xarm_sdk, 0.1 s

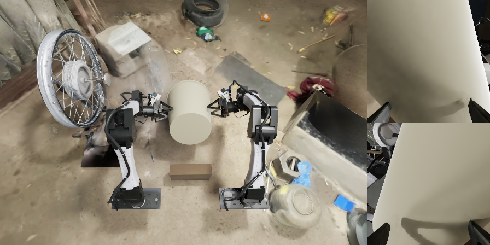R 447 -114 325, 3 95 -32, 14 -32 -94, 92. L 438 120 313, 12 -94 -32, -6 -33 94, 92. Camera -98 26 1213, 47 1 -88, 0 -100 -1
right.set_servo_cartesian([447.3, -113.9, 325.5, -108.7, -8.2, 0.7])
right.set_gripper_position(850)
left.set_servo_cartesian([437.8, 119.6, 312.9, 108.9, -5.8, 5.5])
left.set_gripper_position(850)

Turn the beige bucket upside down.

right.set_servo_cartesian([450.9, -85.4, 352.7, -102.1, 4.2, -0.5])
left.set_servo_cartesian([444.2, 93.4, 343.5, 104.2, 4.9, 4.1])
left.set_gripper_position(848)
